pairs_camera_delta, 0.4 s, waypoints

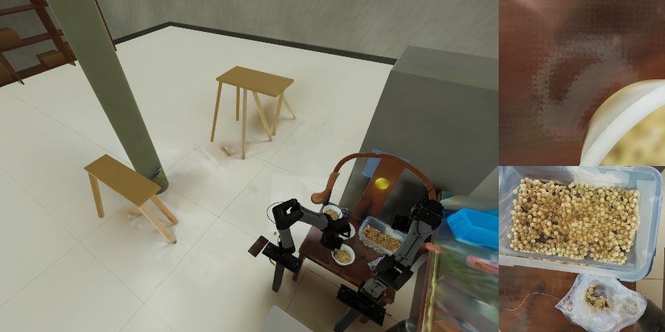R 713 295 1092, 22 41 89, 85 36 -38, 92. L 451 449 1287, 33 74 58, 77 14 -62, 4. Camera 1265, 0 -74 -67

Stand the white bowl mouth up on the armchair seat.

R: position x=+0 y=+0 z=+0 | L: position x=-8 y=+17 z=+27 rotation rx=+2.1 ry=-2.9 rz=+0.2 grip=-4
